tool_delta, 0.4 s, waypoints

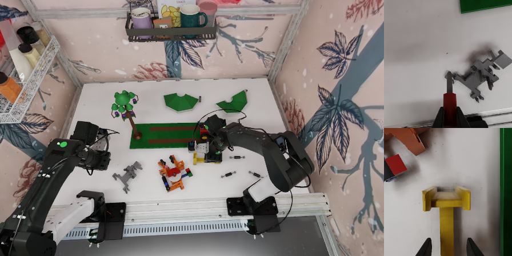R 70 847 407, -31 95 4, 4 -3 100, 38. L -340 753 336, 2 97 26, 99 1 -13, 13. Camera 893, 0 83 55, 100 0 0

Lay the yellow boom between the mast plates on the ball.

R495497523505498501499 L500500500500500500487
